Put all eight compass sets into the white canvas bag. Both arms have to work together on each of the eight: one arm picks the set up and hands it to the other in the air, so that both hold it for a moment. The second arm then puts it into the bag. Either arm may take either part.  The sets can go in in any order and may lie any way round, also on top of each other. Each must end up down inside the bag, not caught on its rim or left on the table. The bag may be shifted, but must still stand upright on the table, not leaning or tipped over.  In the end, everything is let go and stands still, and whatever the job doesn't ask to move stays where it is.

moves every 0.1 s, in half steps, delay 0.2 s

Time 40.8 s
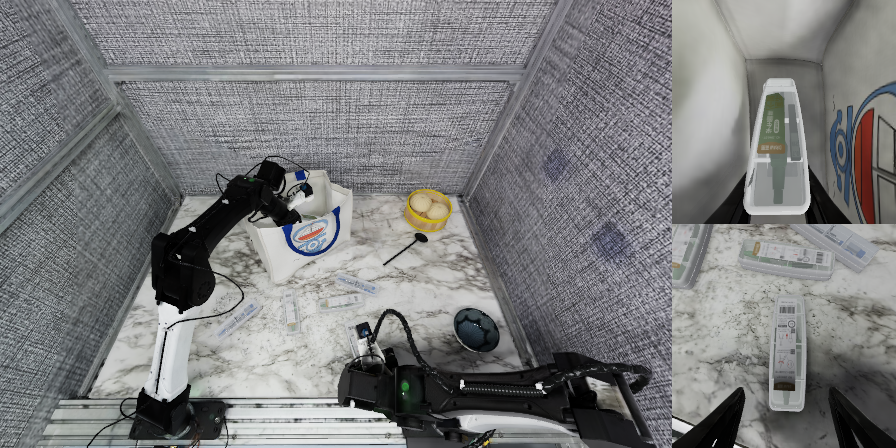C551 R521687294480580557595500532074 L473669391540587528558499419039

R495538514506502503500
R496536513
R497536511502502504500
R506538506500500497500
R511540500498498493500
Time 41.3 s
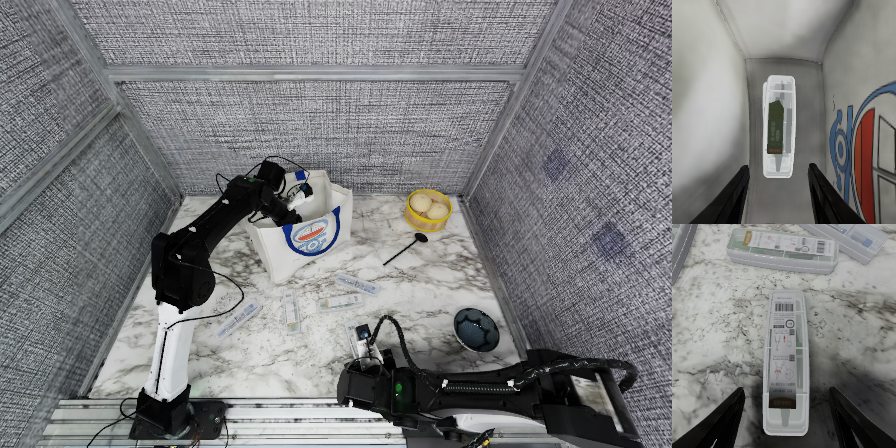C551 R521694296481578559595500530074 L473670390540587528559499419052

R514536494494496492477
R527542487491496486477
R534542482488496483460 L498486493499504499500
R536540479487496482460 L498470487497508494500
R555540478487496473460 L500442489501512490500
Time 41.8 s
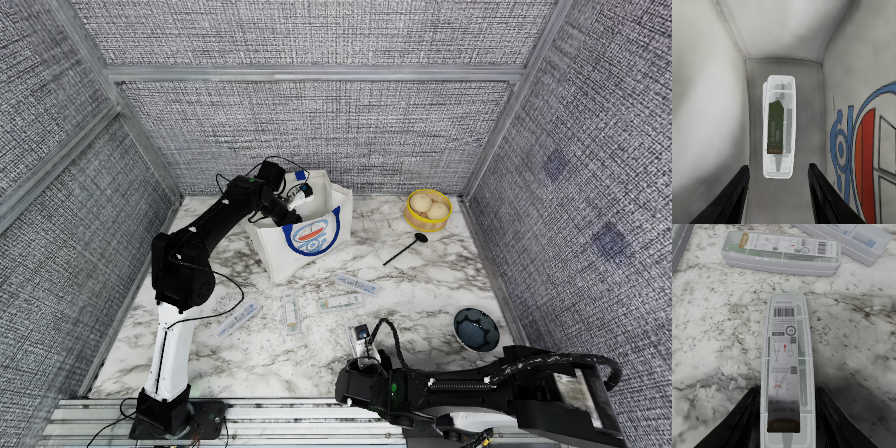C551 R520697298481575563596500529046 L473670391540587528559499419052

R572538480488498463460 L503414494507514487500
R565506476486490462460 L508390500512516481500
R554474469484480462490 L513382498515516478500
R522438466474458469490 L513376495519516471500
R478408471467442479490 L513372495521514467500
